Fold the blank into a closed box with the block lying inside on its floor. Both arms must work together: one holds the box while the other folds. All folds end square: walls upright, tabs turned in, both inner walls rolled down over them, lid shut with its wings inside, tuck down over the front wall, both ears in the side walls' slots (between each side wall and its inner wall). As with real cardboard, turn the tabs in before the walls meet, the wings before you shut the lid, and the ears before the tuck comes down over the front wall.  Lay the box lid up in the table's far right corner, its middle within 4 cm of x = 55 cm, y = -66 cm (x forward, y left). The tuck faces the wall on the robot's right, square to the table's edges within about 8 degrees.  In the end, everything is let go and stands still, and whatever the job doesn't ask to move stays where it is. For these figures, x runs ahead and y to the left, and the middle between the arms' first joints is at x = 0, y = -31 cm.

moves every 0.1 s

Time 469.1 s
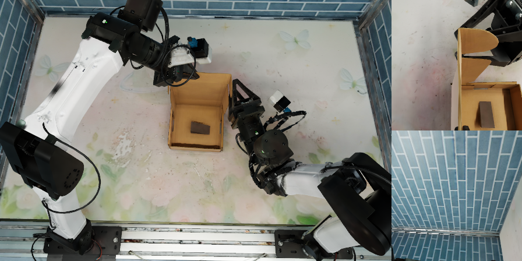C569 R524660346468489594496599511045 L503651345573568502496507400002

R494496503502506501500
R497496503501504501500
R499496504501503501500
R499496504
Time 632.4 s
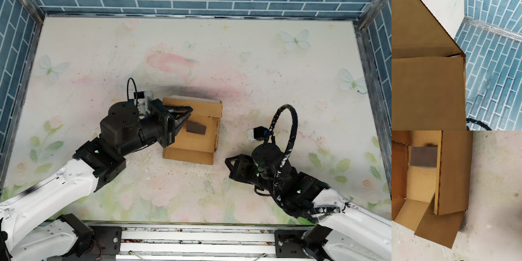C569 R522696304444569546577564498000 L499660328578530555505409542002

R496508486512521490500
R496506490513522491500
R495508497511521493500
R491503503510518496500
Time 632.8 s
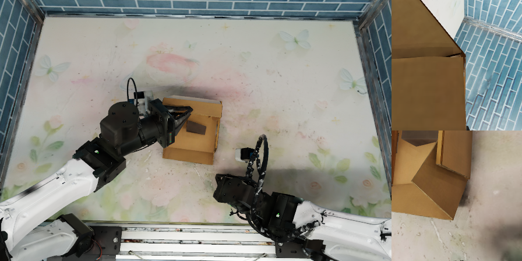C569 R516700296457570557584554496000 L499660328578530555505409542002

R487500510509516500500
R487500511507512501500
R493500510506509502500
R495499511505508501500
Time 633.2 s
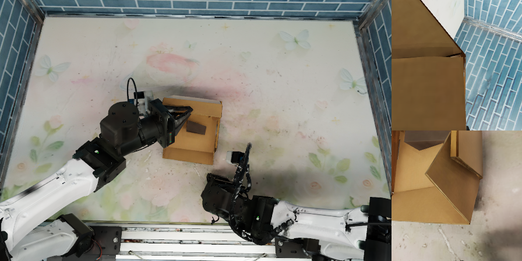C569 R511702297462568563584554492000 L499660328578530555505409542002

R495499510505506501500
R493501510504505500500
R496501508504504500500
R499501506503504499500
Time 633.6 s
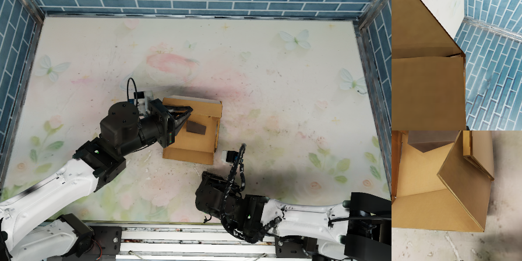C569 R507703299463567565583555491000 L499660328578530555505409542002

R500502505503504499500
R500504505503504499500
R501506504503504499500
R502504504503503499500
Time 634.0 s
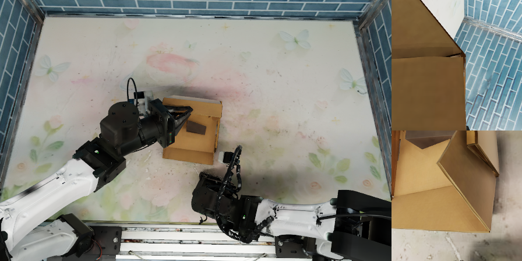C569 R506705299464567565583554490000 L499660328578530555505409542002

R503501505503503499500
R504498505503503499500
R505498505503503499500
R506499505503503499500
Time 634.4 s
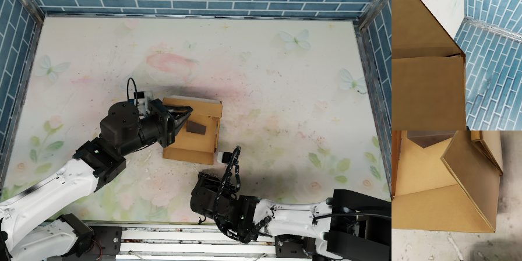C569 R505705299464566566583555490000 L499660328578530555505409542002

R506499504503503498500
R506500503502503498500
R506501502
R505502501
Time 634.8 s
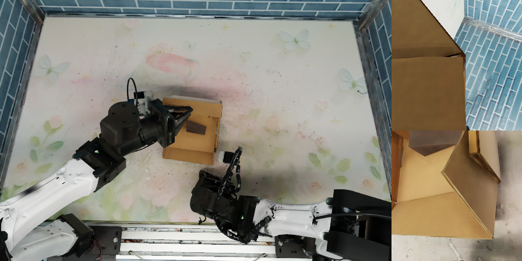C569 R506705300465564568583555490000 L499660328578530555505409542002

R504502500
R503503499
R502502499
R501502499
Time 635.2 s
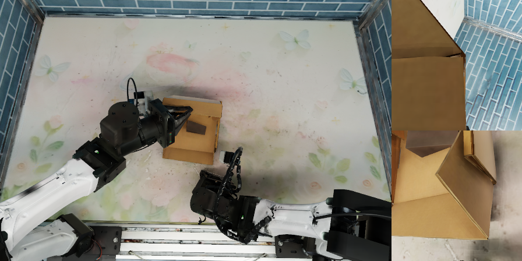C569 R506705300466565568583554489000 L499660328578530555505409542002

hold
hold
hold
R497501503
R493501507
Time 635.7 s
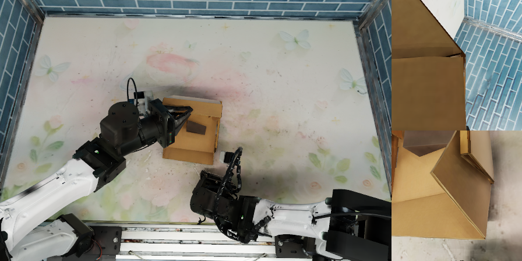C569 R507706300467565568584553489000 L499660328578530555505409542002

R491500510
R487497513
R489494515
R489493515500498502500
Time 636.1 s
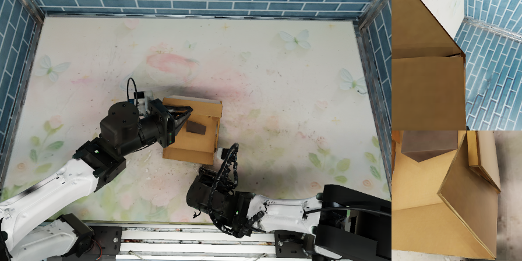C569 R505706303469566569584552488000 L499660328578530555505409542002

R491490513500497502500
R493488512500496502500
R494487512500496502500
R495484513500497503500
